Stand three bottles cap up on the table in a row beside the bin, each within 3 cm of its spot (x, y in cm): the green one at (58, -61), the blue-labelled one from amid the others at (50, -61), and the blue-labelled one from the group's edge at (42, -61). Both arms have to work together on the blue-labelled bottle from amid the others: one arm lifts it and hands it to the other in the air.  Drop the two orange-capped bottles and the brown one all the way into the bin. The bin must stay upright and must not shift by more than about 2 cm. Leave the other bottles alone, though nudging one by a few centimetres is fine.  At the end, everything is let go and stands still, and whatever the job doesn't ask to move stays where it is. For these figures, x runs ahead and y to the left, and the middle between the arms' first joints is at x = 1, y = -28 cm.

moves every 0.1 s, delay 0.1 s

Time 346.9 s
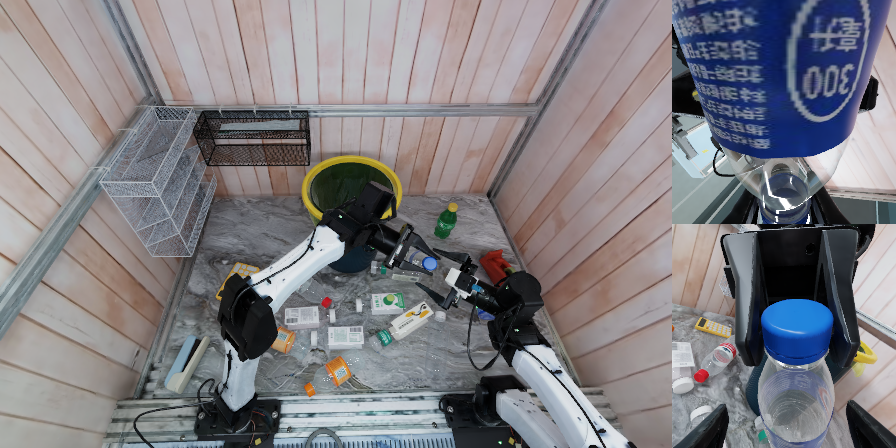C550 R554655350416499554547449572082 L556641341588523459547448571029

R493494508504502500500
R497494505504501500500
R499495503503501500500
R500495503503501500500
R500493502503501501500
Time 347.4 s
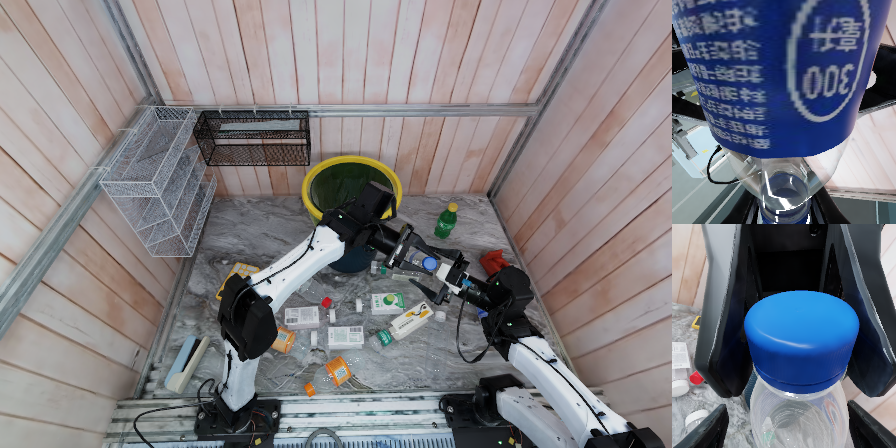C550 R551656353416501555547450572082 L556641341588523459547448571029

R500494501503500501494
R500495500503500501494
R500496500502500500488
R500497500501500500488
R500498500501500500488
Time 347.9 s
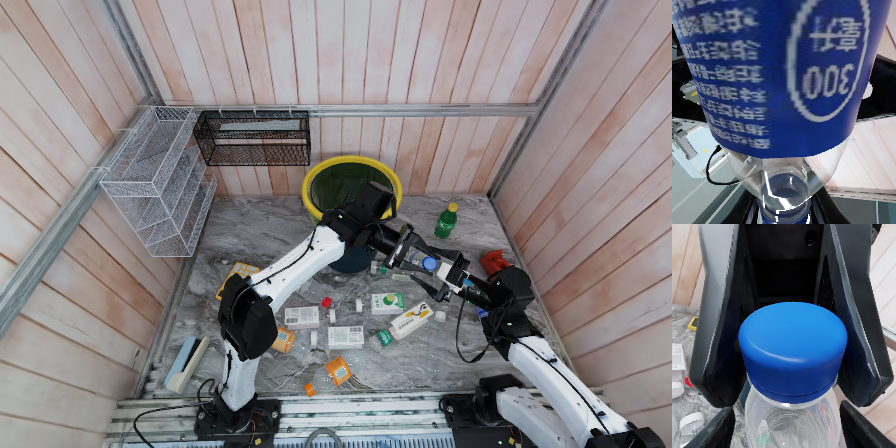C550 R551655353417499555548448571070 L556641341588523459547448571029

R500499500501500500488
R500500500500500500488
R500501500500500500488
R500501500500500500488
R499501500500500500488
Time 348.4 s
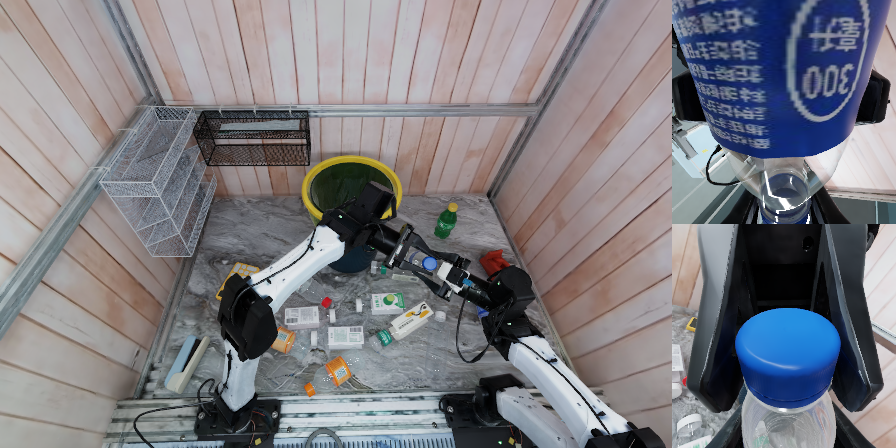C550 R551654353417498555548447570052 L555641341588523459547448571029

R499501500500500500488
R500501500500500500494
R500501500500500500494 L500500500500500500540
R500501500499500500494 L500500500500500500540
R500501500499500500504 L500500500500500500537
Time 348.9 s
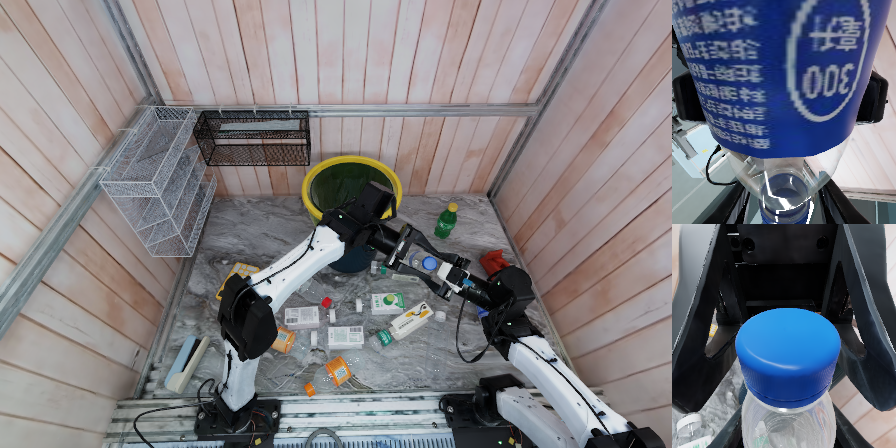C550 R551654353417498555548447570051 L555641341588523459547448571057

L500500500500500500515
R504503494499498500500 L500500500500500500507
R507505488499495500500
R523509480498495501500
R536516474495496502500
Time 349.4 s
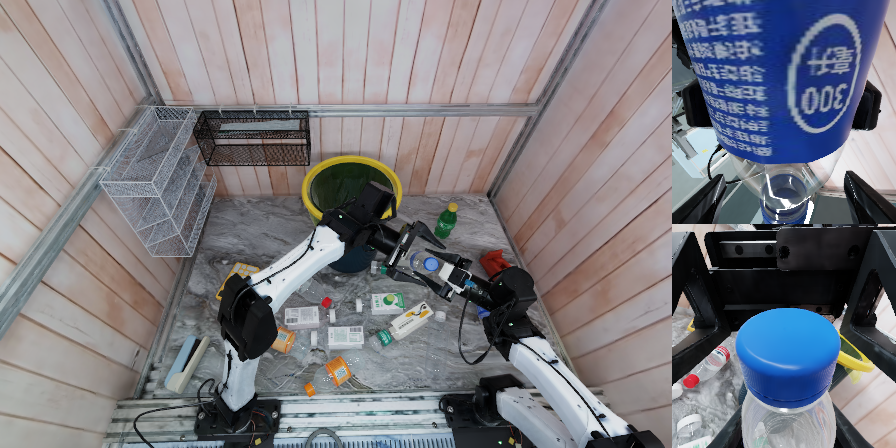C550 R553653352416497555547446570051 L555641341588523459547448571082

R550523484492505505500 L497505496503502501500
R555526495490511507500 L493510492506503502500
R558529516487519511500 L485521483512507504500
R559530534486524513500 L478532475518510506500
R553531552484528515500 L468540467525515508500
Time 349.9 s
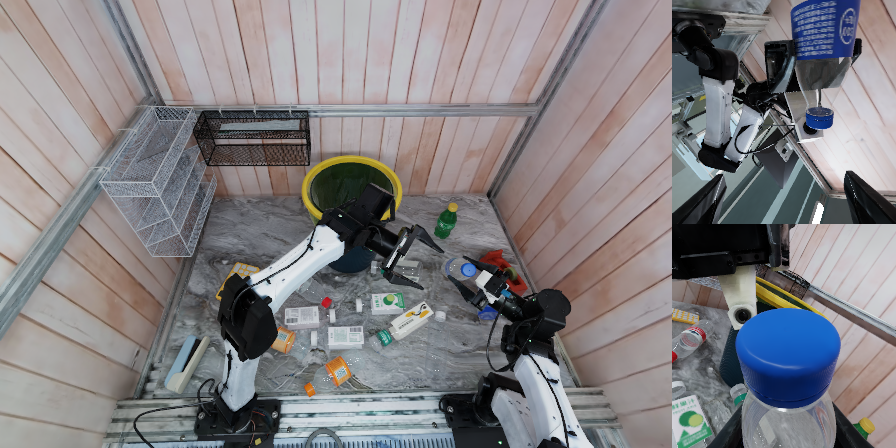C550 R576660353430496571564453561051 L554644339586527457550444566082

R551531565484533515500 L460544460531519509500
R545529571485535513500 L451547458535524511500
R540522575487534512500 L445547457538528512500
R537516575490534510500 L441544461540531513500
R537517574491535510500 L439544464540533515500
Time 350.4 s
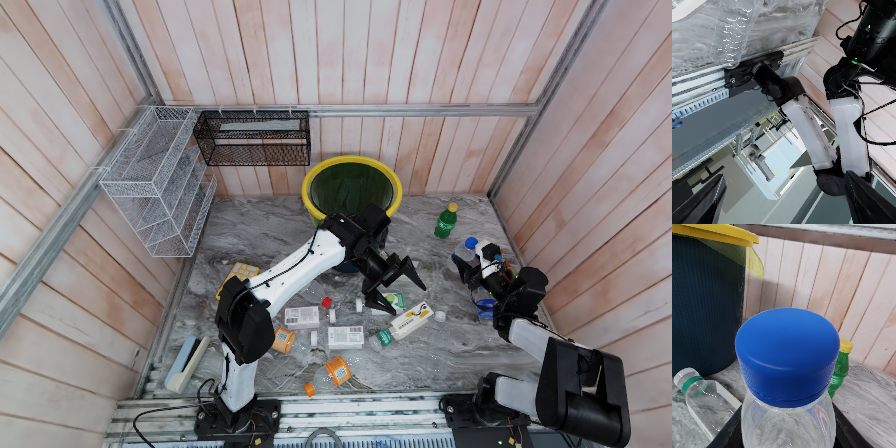C550 R590678379458511590588483544051 L542661328571553453569434529082

R533522568491534511500 L439543469539535516500
R530524563492532511500 L439543473538535517500
R523523549494527509500 L440542477536535518500
R517521538496522507500 L441541480536535519500
R511515523499515505500 L445540483536535519500
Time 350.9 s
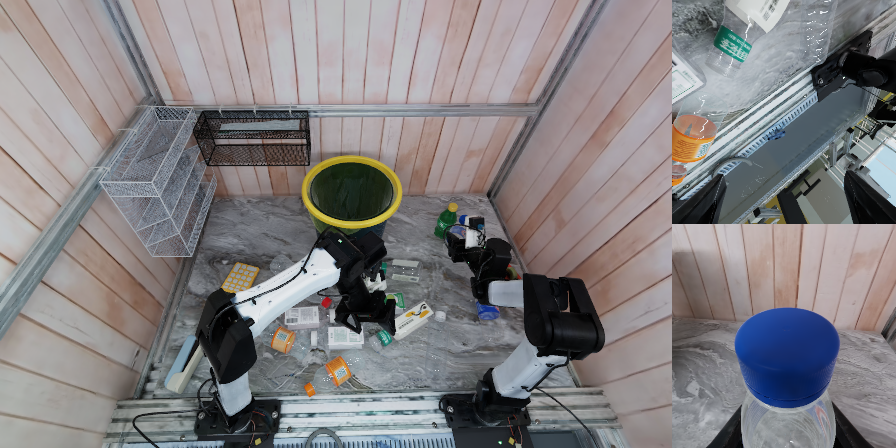C550 R597691404488525596599497513051 L524677316540583461580448470082

R507512515502510503500 L447540486536534519500
R506508508503506502500 L454539490534532517500
R504506505503504501500 L460538494532530515500
R503499504503502501500 L470535496525525512500
R502499503 L477531496519520510500
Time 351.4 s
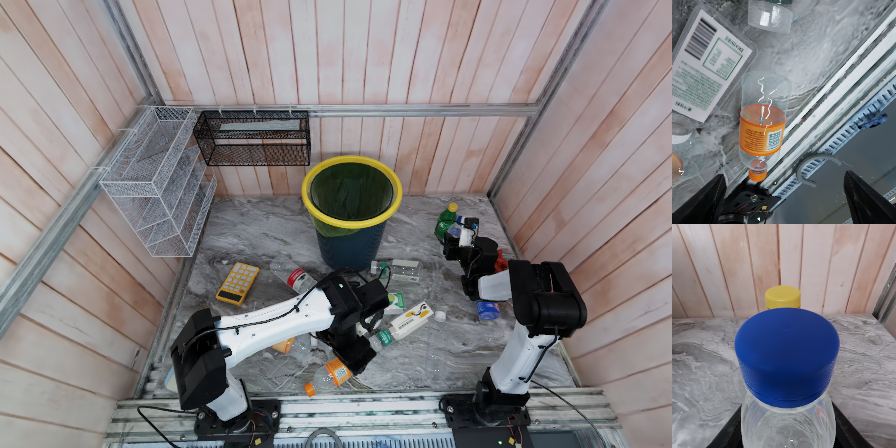C550 R598698409497527596600500503051 L508692307509598485565483426082

R502499502 L482524499512512507500
R502498502 L483518501508507505500
R501498502 L486510503505503503500
R501499502 L488504502504502502500
R501499502 L489501501503502502500
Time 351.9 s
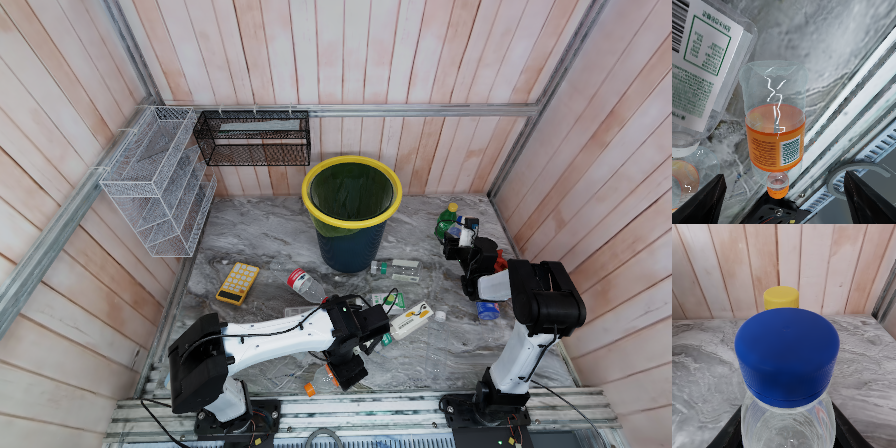C550 R598698409498527596600500502051 L505701305501600495555495417082

L488500500502502503500
L487501500502502503500
L487501499502501503500
L489500499502501503500
L492500500
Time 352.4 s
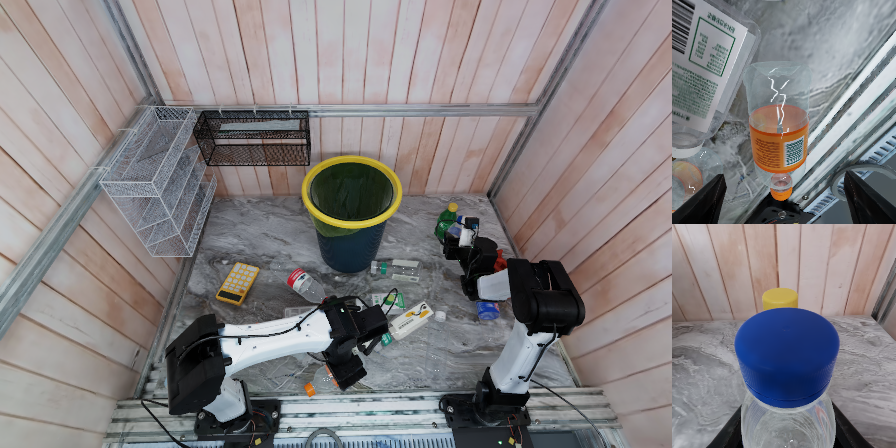C550 R598698409498526597600501502051 L504701306502600497554496416082

L495500499
L496501499
L497500498
L498500498
L499500499
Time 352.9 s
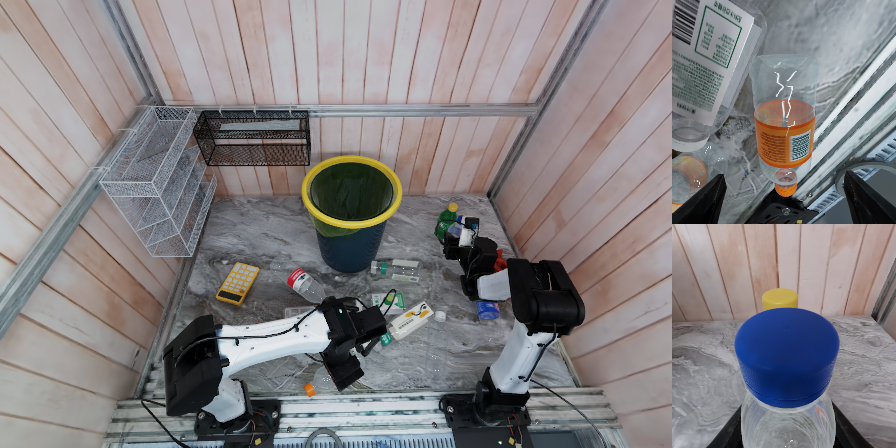C550 R598698409498526597600501502051 L502701306500600498554498416082

hold
hold
hold
R501500499500500500540 L501506499500500498500
R501500499500500500540 L502512499501500496500
R500500499500500500524 L502526498501500495500
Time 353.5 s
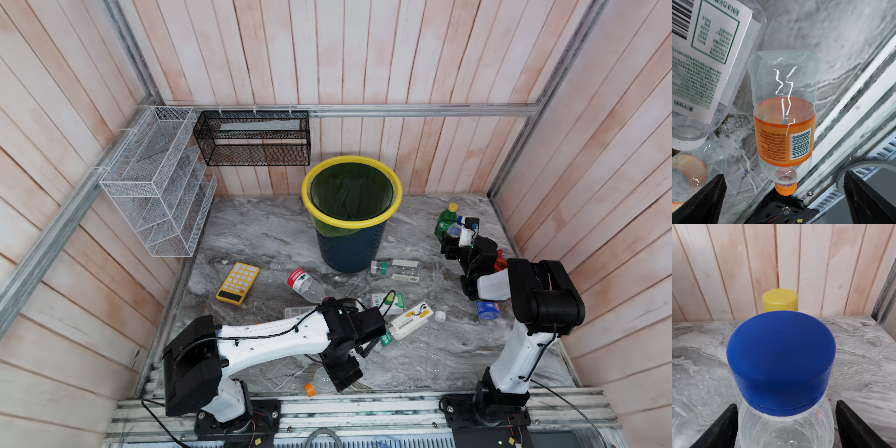C550 R598698409498526597600501502078 L501702305499600497554498416082

L505536499502500494500
R500499493 L506536499501500495500
R500498487 L508531501501500496500
R500499472498500500500 L509522502501500497500
R499497458497500500500 L507519501500500499500
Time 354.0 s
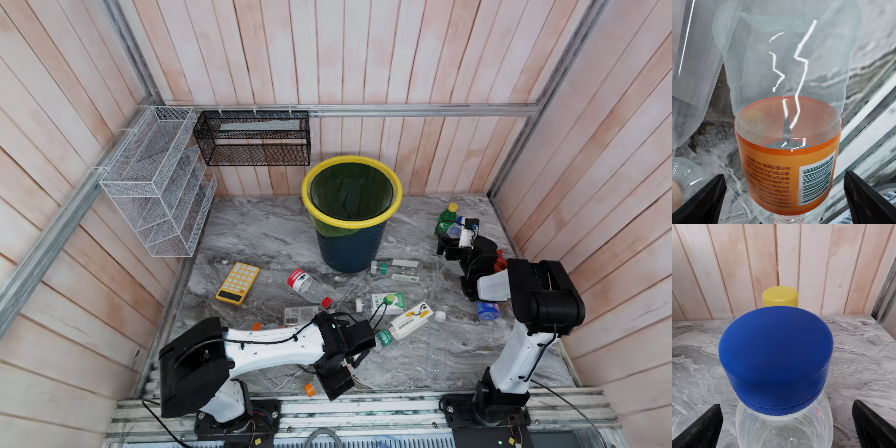C550 R598699408498527596600501502091 L498714303500600498553498415082

R501504454486500500500 L505514501
R502515456475500501500 L505510501
R505521458468500501494 L505507501
R506527455464500501494 L504507500
R507524454463500501494 L503507500499499501494
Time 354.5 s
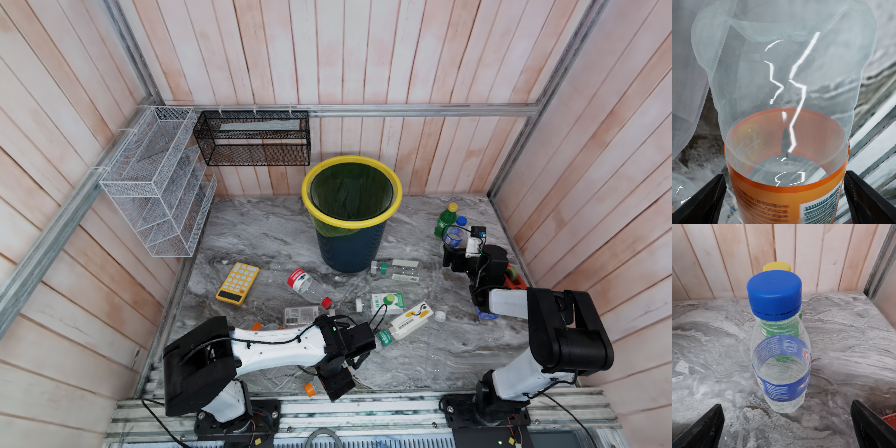C550 R599697394499541591600502500087 L499716303501600498553498415082

R507518453464500501500 L502507500499499501494
R506515450463499502500 L502506500499500501488
R506515446462499502500 L502503500500500500488
R506514441459499503500 L498496499499500501488
R506512437458499503500 L494489497499500503488
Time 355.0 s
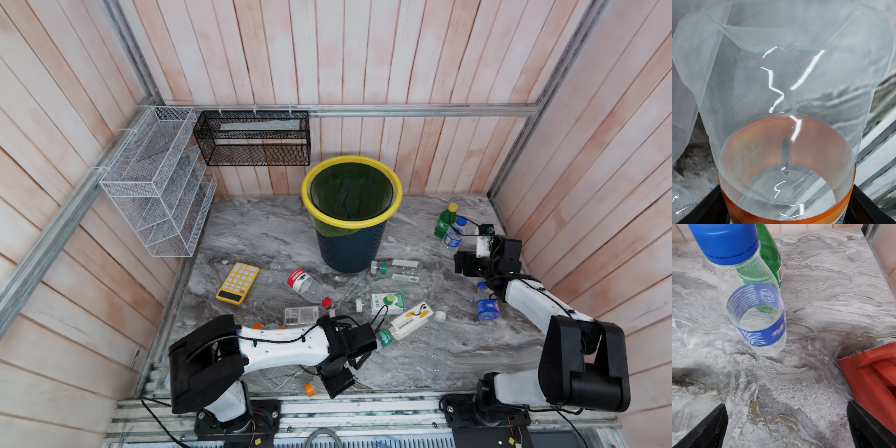C550 R605697383502570571600501496083 L499718304500600498553498415065

R507509433455499503500 L491473497498500504488
R508507429453499503500 L491457497498500504488
R509508428451499504500 L498448500500500500488
R509510427448500504500 L502447501501499497488
R508511433451500504500 L500459501501499498494
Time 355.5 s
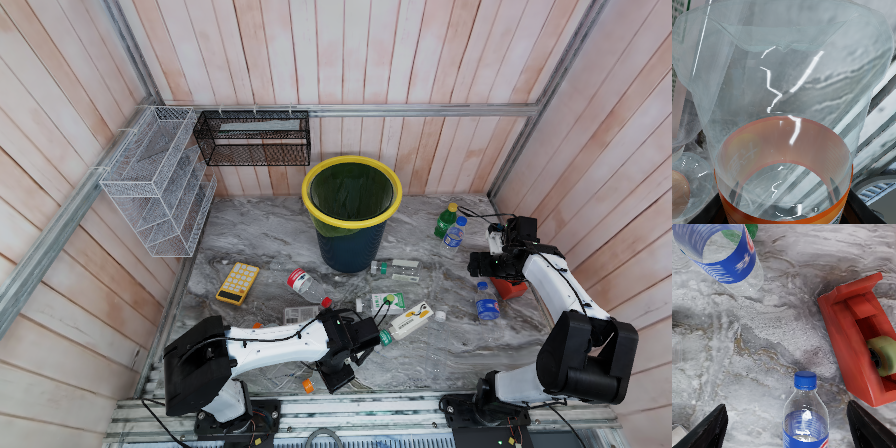C550 R611694370502593536600501493083 L499708304498600497553498415058

R507510441454500504500 L499470500501500499494
R504512452461499504500 L498481500500500499494
R501513462468499504500 L498486499500500499504
R497514467477499504500 L499488500
R495513469483498503500 L500488501
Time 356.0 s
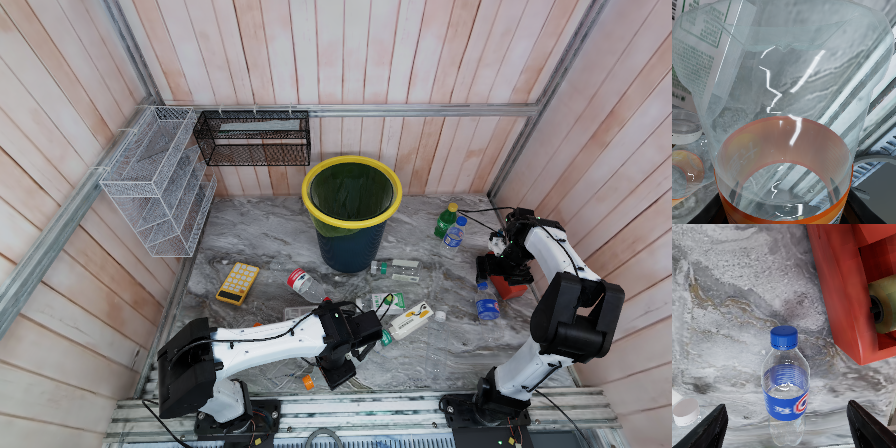C550 R615699362501600499600499491083 L500702304498600497553498415058

R495507472487498503500 L501488501
R495506473488499503500 L502488501501499497500
R495505474488499503500 L502490501501499497500
R495505474488499503500 L500494501
R495505474488499503500
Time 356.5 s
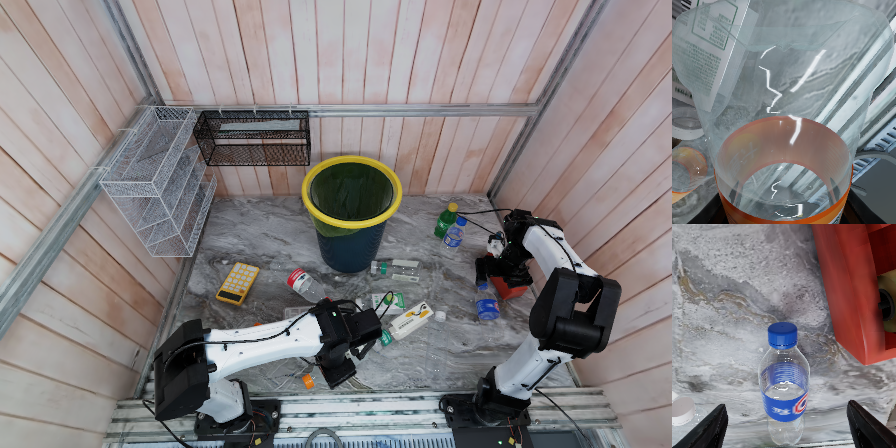C550 R616700361501600496600499491083 L500699304500600498553498415058

R494505474488499503500
R495504475489499503500
R495503479491499503500
R496501485494499502500
R497499492496499501500
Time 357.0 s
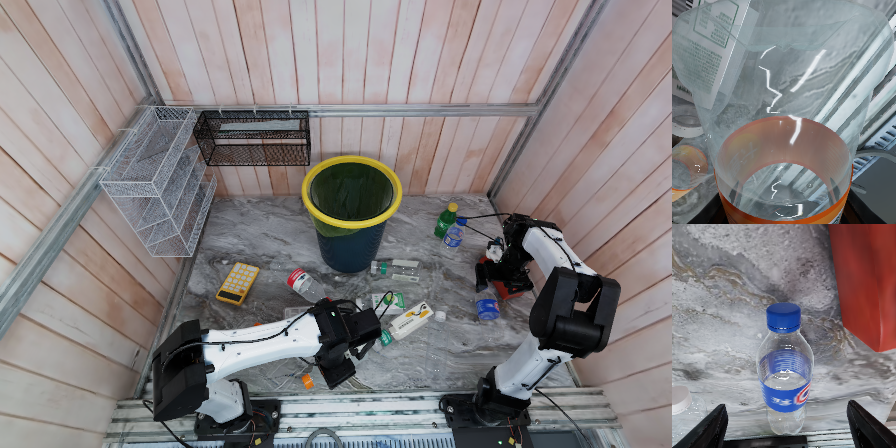C550 R615701356499599489600500492083 L500699304500600498553498415058

R498499496
hold
hold
R500499502
R500499502
